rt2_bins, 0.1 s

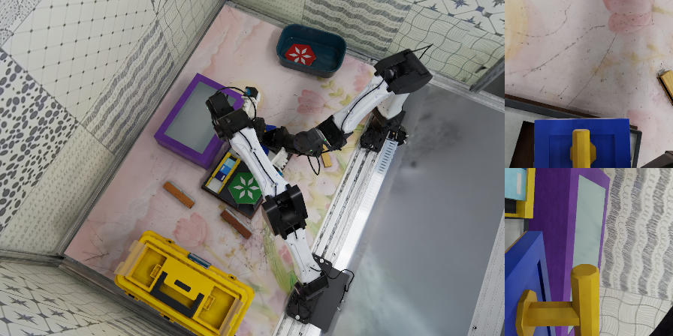R 332 -24 140, 93 14 -32, 31 9 94, 11. L 351 -47 172, -18 -58 -79, -94 -14 31, 27. Camera 158 376 1189, 14 -28 -95, -89 -45 0

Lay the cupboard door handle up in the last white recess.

0 128 128 128 128 128 128 255 128 126 125 128 128 128 178
